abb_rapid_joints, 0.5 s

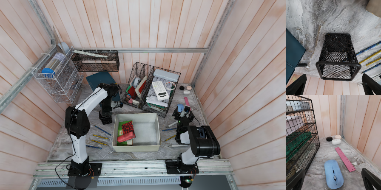R joints -2 90 11 73 19 4, 357 -371 122, 93 -35 -10, -35 -93 -5, 97. L joints -22 117 107 -86 -15 53, 356 212 122, -1 29 -96, -97 -22 -5, 94. Camera -120 -55 886, 63 -1 -77, -2 -100 0
T_ROB_R: MoveAbsJ [-1.7,89.7,11.2,72.9,18.7,4.4], vmax, fine, tool0;
T_ROB_R: g_MoveTo 97.0;
T_ROB_L: MoveAbsJ [-21.6,117.5,106.7,-85.9,-15.3,53.4], vmax, fine, tool0;
T_ROB_L: g_MoveTo 94.2;

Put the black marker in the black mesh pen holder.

T_ROB_L: MoveAbsJ [-15.5,109.6,112.3,-88.3,-5.3,43.6], vmax, fine, tool0;
T_ROB_L: g_MoveTo 53.8;
